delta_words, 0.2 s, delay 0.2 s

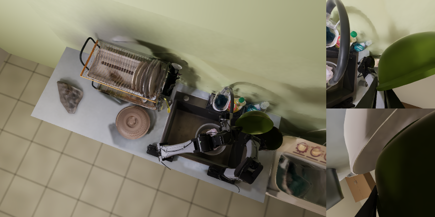R 698 1415 50, 80 50 -33, 58 -51 64, 14. L 398 1053 136, 84 36 42, 48 -84 -24, 14. Camera 1535, 0 97 22, 100 0 0

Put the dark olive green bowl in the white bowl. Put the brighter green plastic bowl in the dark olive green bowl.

R left 2 down 16 near 3 tipnear 2 tipleft 1 open 18 L right 0 tipaway 0 close 14
